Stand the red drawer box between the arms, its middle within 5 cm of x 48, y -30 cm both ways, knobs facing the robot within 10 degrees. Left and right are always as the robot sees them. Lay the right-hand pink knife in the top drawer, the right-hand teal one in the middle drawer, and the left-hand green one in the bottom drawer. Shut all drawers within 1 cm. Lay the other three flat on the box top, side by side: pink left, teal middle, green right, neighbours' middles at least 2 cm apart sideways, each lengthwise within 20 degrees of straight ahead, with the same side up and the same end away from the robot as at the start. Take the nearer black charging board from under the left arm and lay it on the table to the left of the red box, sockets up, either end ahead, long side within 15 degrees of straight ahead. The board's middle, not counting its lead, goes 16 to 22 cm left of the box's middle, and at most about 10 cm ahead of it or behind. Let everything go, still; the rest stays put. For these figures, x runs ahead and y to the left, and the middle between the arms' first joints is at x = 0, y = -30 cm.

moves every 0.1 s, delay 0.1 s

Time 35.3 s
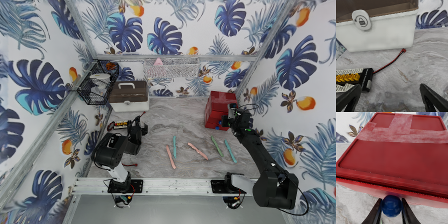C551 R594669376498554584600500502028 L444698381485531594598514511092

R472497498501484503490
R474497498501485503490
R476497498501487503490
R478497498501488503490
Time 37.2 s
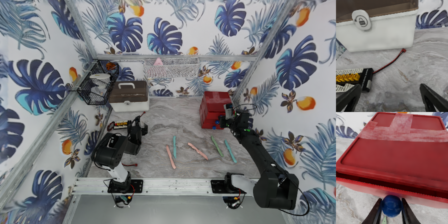C551 R588669375488554583599500514028 L444698381485531594598514511092

R495497500501498504490
R496496501501498503490 L510500489498499499495
R497496501500498503490 L520501478495498498495
R499495501500497503490 L527501468493496497500
R499494501500497503490 L515502474495495497500
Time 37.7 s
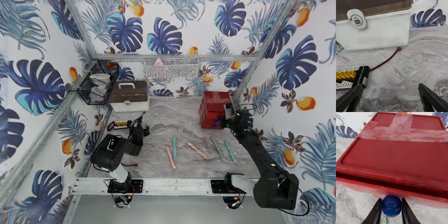C551 R588669375488554583599500515028 L449698378487533594599514509088

R493495501500498503490 L509507473493492498495
R487494501500499503490 L509513468490490499495
R481494501 L517510462490491498500
R477495501 L519507461490491498495
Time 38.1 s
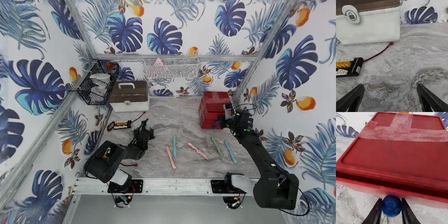C551 R586669375487554583599499516028 L458697370487538592599511509084

R477494502 L515507462490489498495
R479495502500502503490 L515506463490488498500
R489495503500504503490 L504504474493489500500
R490494504500505503490 L502503473493488500494
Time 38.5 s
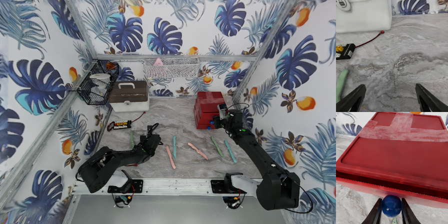C551 R578669375483555582598499521028 L469699359488546588599508510079

R489494505500505503490 L504503470493488500494
R484494506500505503490 L515500465493490499500
R481494506501505503490 L517500463493490499495
R479494507501504503490 L511505462492488501495
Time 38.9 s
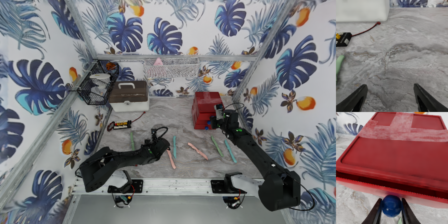C551 R572669374484555582598499520028 L477698351486553584599504513073

R479494507501504504490 L508507462492488503500
R488494508501505504490 L497504473495489504500
R488494508501505504490 L497501474496489504495
R486494508500505504490 L500500472496490503495
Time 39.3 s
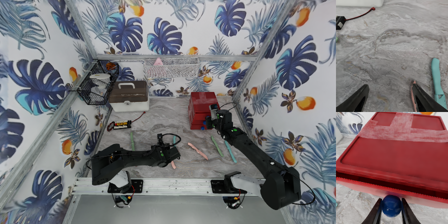C551 R566669374483555582598498521028 L486700341484560578598502518068

R481494508500505504490 L510499467495491503500
R486494508501505504490 L504499475496493503500
R485494507501504504490 L502500474495492503495
R484494507501505504490 L503501471493492503495
